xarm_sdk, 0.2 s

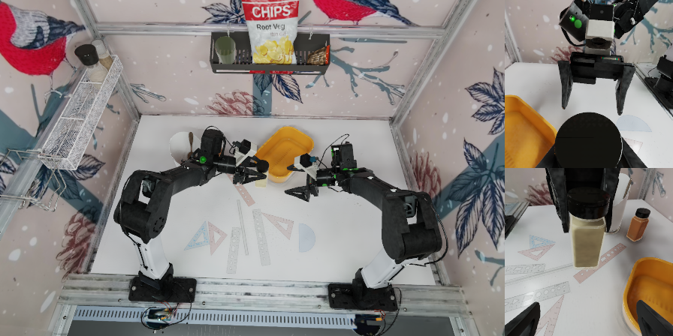R 327 -85 155, 10 93 -35, 99 -11 -1, 89. L 338 6 192, -5 -98 -18, -100 4 6, 41. Camera -173 17 969, 55 2 -83, 3 -100 -1
right.set_servo_cartesian([327.2, -84.5, 155.4, -178.2, -69.3, 81.9])
right.set_gripper_position(850)
left.set_servo_cartesian([337.9, 6.3, 191.9, 161.9, -79.0, -74.3])
left.set_gripper_position(392)

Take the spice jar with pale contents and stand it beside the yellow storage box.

right.set_servo_cartesian([326.7, -82.6, 157.5, -177.8, -69.5, 81.9])
left.set_servo_cartesian([334.6, 3.3, 204.3, 174.1, -81.5, -88.8])
left.set_gripper_position(0)
